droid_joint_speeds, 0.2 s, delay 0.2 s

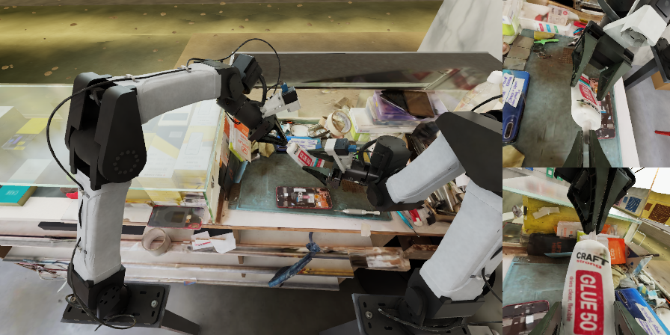R joints 6 110 29 68 -62 -28, 341 -128 114, 38 92 -10, 90 -33 29, 49. L joints -31 124 109 -52 47 45, 358 -52 167, -15 -76 -63, -98 3 20, 7. Camera -72 1 573, 64 5 -77, 5 -100 -2

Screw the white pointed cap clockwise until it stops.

[0.00, 0.00, 0.00, 0.00, 0.00, 0.00, 0.59, 0.03, 0.00, 0.04, -0.08, 0.01, 0.05, 0.49]
